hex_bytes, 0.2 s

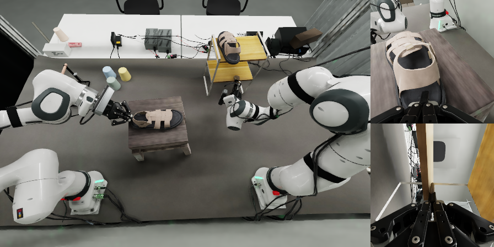R 356 762 636, 21 6 98, 0 -100 6, 3. L -230 627 286, 76 63 -18, -25 2 -97, 1. Camera 932, 2 92 40, 100 -2 0

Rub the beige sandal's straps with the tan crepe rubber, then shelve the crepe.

8018057FD800800800FF97FA7FF7FD7F6803809FF4
